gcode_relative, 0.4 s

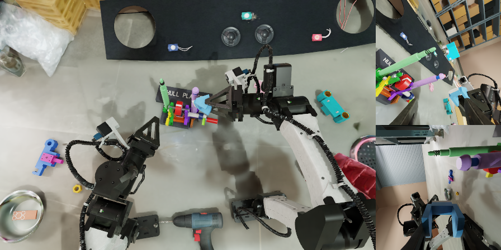R 312 -82 277, 22 94 -26, -10 -24 -97, 43. L 281 89 279, 86 -49 -11, -14 -44 89, 59. Camera 87 17 829, 30 -5 -95, -15 -99 0

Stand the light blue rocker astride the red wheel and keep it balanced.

T1 G91 G1 X2.9 Y1.9 Z-19.3 A0.0 B2.6 C0.3 S0.0
T2 G91 G1 X-7.7 Y-61.2 Z-13.3 A-22.5 B7.6 C-4.0 S60.0
